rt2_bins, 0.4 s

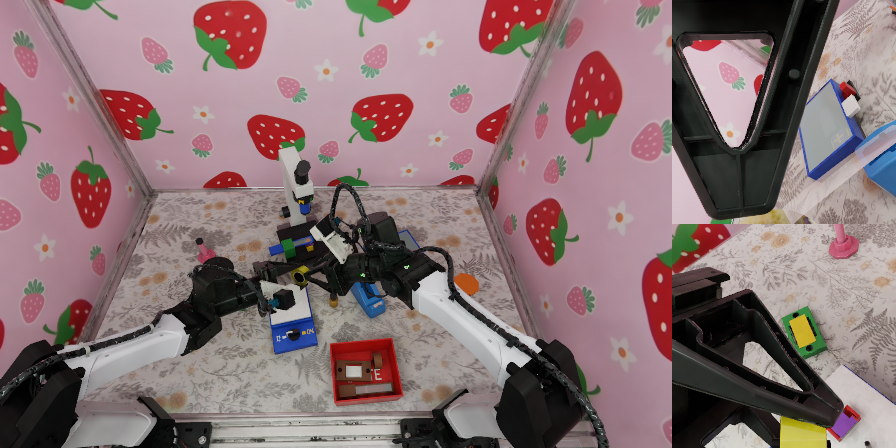R 268 -25 241, 25 84 -49, 83 -45 -33, 38. L 278 11 210, 46 -87 -19, -61 -15 -78, 44. Camera -141 -67 884, 64 -1 -77, -2 -100 -1

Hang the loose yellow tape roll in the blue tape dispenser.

0 130 134 125 128 127 127 151 128 128 128 128 128 128 155
